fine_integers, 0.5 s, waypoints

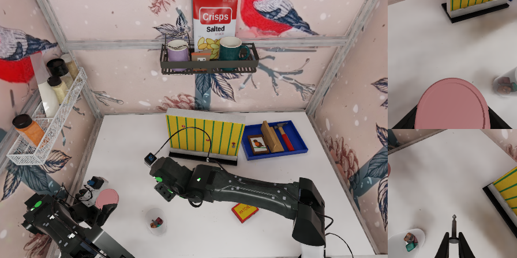R 243 166 205, 52 46 -72, 75 -65 14, 13. L 195 363 150, 62 -42 -66, -56 -83 0, 74. Camera -121 64 888, 65 0 -76, -2 -100 -1
24330,16574,20518,-24651,-12152,-10725,1272,19451,36300,14990,25383,-7803,11577,7387

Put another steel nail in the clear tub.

15088,19840,15095,-22994,-17138,-4727,0,19441,36302,14975,25386,-7792,11567,5959
